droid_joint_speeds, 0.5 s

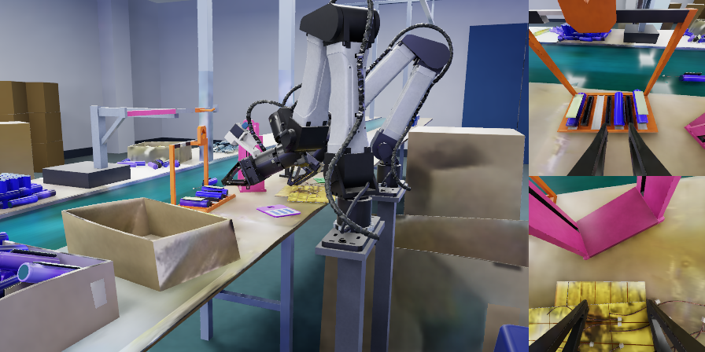R joints 16 64 17 -6 -5 13, 244 -138 21, 54 24 -81, 13 -97 -20, 74. L joints -40 94 23 36 -41 -24, 330 87 58, 90 10 -43, 11 -99 0, 29. Camera -165 1025 258, 39 -90 -18, -92 -39 0

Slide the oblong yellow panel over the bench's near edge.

[0.14, 0.06, 0.03, 0.02, -0.06, -0.08, 0.21, 0.00, 0.00, 0.00, 0.00, 0.00, 0.00, 0.69]
